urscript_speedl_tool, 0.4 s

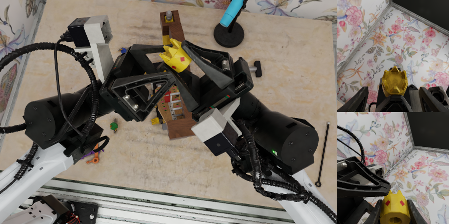R 13 286 151, -75 -53 39, 65 -68 34, 34. L 0 299 147, 84 -50 20, -12 -52 -84, 71. Camera 764, -1 97 25, 100 1 0

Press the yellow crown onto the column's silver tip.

speedl(in_tool([0.000, 0.000, 0.000, 0.00, 0.00, 0.00]), a=5) # right
rq_move(255) # right
speedl(in_tool([0.000, 0.000, 0.008, -0.01, -0.01, -0.01]), a=5) # left
rq_move(55) # left
